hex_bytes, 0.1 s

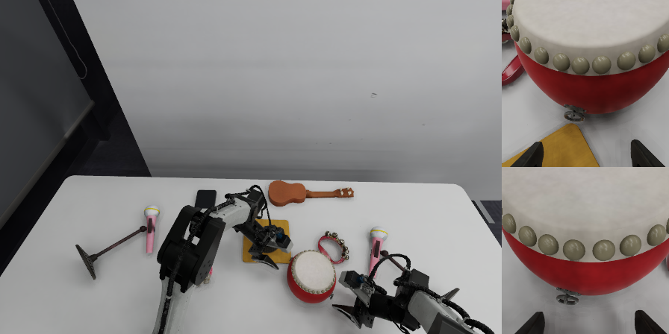R 254 794 227, -68 61 41, 52 1 85, 70. L 90 791 341, 69 61 -38, -53 6 -85, 71. Camera 840, 0 74 67, 100 0 0

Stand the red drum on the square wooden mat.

800800800800800800423800800800800800800413
